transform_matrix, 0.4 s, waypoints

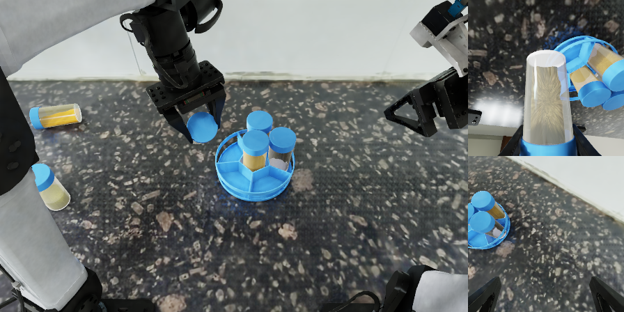R 285 -264 197, 54 39 -75, 58 -82 -1, 94. L 263 60 154, -15 -22 -96, 50 -86 12, 47. Camera -78 -1 547, 59 2 -81, 2 -100 -1
right matrix: 0.615 0.576 0.538 0.285 0.427 -0.817 0.387 -0.264 0.663 -0.009 -0.749 0.197; gripper: 0.094
left matrix: 0.855 0.497 -0.150 0.263 0.460 -0.859 -0.224 0.060 -0.240 0.122 -0.963 0.154; gripper: 0.047

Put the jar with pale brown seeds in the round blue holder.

right matrix: 0.615 0.577 0.537 0.285 0.427 -0.817 0.388 -0.264 0.663 -0.009 -0.749 0.197
left matrix: 0.458 0.842 -0.284 0.291 0.673 -0.537 -0.508 0.037 -0.581 0.042 -0.813 0.163; gripper: 0.002
